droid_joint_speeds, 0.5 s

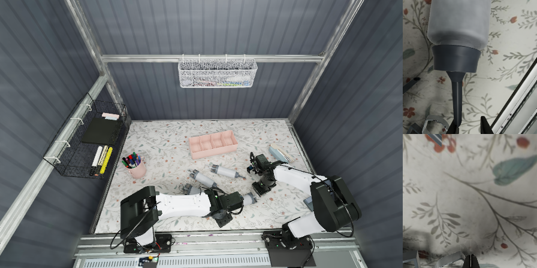R joints 20 87 43 -46 2 -9, 218 -234 21, 3 -2 -100, 47 -88 3, 2. L joints -74 96 61 -41 -4 -13, 98 -23 63, 13 -23 -97, -88 -48 0, 20. Camera -127 74 900, 64 -1 -77, -2 -100 0

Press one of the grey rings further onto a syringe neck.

[0.00, 0.03, 0.03, -0.01, 0.00, 0.00, 0.98, 0.03, -0.06, -0.06, 0.01, 0.01, 0.04, 0.77]
